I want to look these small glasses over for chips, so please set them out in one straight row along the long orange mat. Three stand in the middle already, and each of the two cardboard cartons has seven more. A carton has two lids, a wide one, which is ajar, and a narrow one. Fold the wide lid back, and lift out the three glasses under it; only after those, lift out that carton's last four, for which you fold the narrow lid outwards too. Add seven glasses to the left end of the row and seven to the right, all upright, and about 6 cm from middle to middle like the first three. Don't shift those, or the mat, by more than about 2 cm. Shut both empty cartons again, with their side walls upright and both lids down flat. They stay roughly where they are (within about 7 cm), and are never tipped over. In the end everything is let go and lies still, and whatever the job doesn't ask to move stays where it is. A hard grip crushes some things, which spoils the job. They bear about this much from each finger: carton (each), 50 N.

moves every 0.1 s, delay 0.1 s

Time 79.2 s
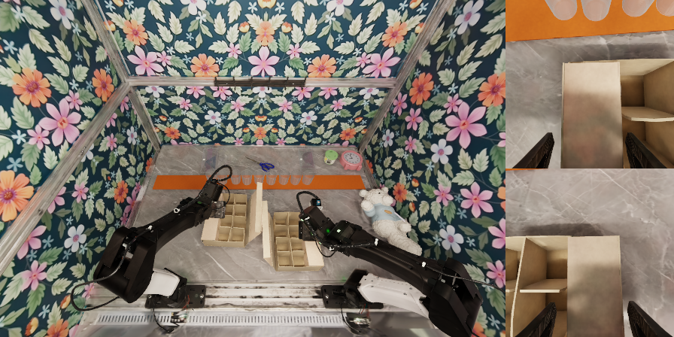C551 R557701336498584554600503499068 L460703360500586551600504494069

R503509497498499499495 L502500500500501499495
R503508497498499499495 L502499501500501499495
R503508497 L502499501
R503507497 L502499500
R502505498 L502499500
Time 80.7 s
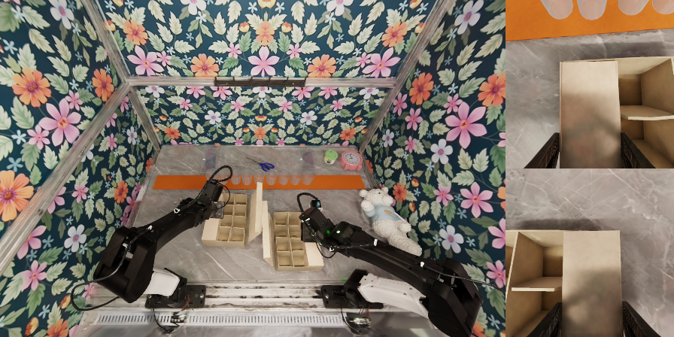C551 R557703335498585552600503500055 L461703359501586551600503492056

R499500500500500500509 L500499501500500499509
R499500500 L502499501
R498500500500500503500 L504498501500501496500
R496500500499499505500 L506498500500501494500
R494499499499498509500 L507497500500502490500
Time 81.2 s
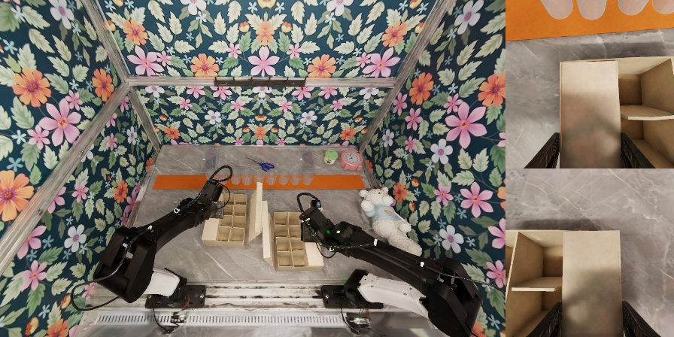C551 R557703335498585552600503500056 L461703359502586551600503492056

R492498499499498512500 L509496500499502486500
R489497498499497516500 L511494500500503481500
R487495498499497519500 L513493500500503479500
R486494499499497522500 L514492500501503476500
R485494498500496524500 L516491500501503475500
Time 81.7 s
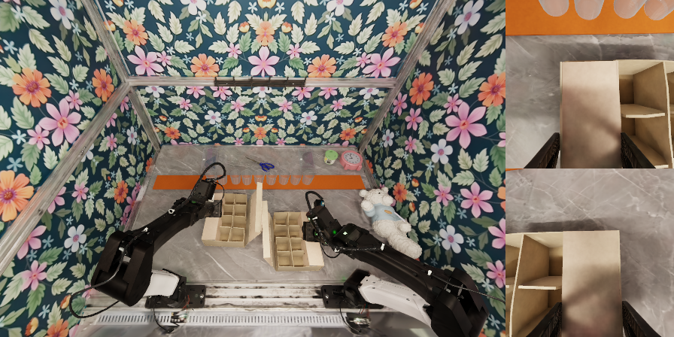C551 R558702335488585552599514499056 L461703359513586549599489493056

R484494498500496525500 L516491500501503473500
R483494498500495526500 L517491500501504472500
R483494497499494526500 L516491500501504471500
R483494497499493526500 L516491500501504471500
R483492497500492526500 L515491500501504471500
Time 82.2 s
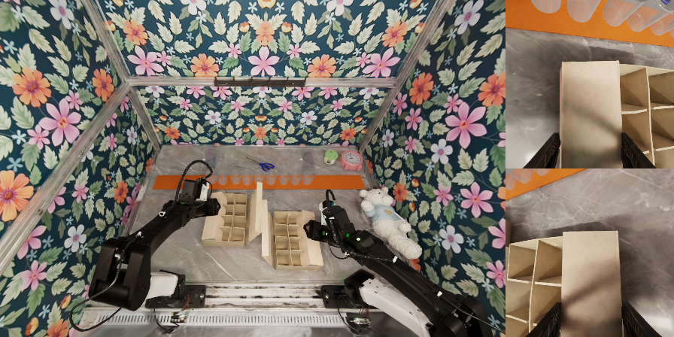C551 R558701335470579554593538497057 L460701359533581548594466493057

R484492496500492526500 L514491500501504472500
R485491496501492526509 L513491500501504472509
R486491495501491526500 L512491500501504473500
R492495496501494522500 L507495500499502476500
R499500497500498518500 L502500499498500479500
